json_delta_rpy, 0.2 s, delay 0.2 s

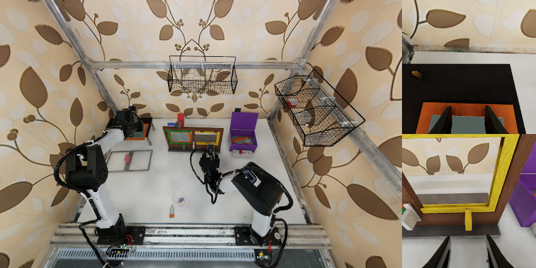R 389 -102 85, 96 -4 -27, -5 -100 1, 41. L 568 342 132, 78 3 -62, 3 -100 -2, 37. Camera -55 -54 801, 63 0 -78, 0 -100 0

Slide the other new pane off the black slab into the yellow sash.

{"left": {"position": {"x": 3.7, "y": 1.4, "z": 26.5}, "rotation": {"roll": 0.1, "pitch": -0.1, "yaw": 0.4}, "grip": 0.39}}
